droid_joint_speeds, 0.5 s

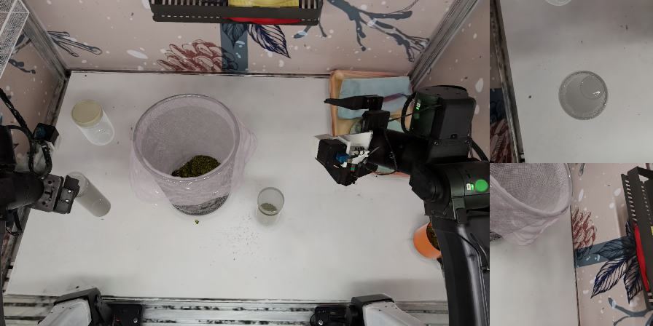R joints 7 71 94 -60 -36 -80, 295 -173 402, 56 67 -48, 69 -6 72, 95. L joints 13 64 79 -76 1 26, 238 359 270, 44 10 -89, -17 -96 -20, 95. Camera -24 -23 915, 44 -1 -90, 1 -100 2

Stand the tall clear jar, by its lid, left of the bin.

[0.00, 0.00, 0.00, 0.00, 0.00, 0.00, 0.00, 0.00, 0.00, 0.00, 0.00, 0.00, 0.00, 0.00]
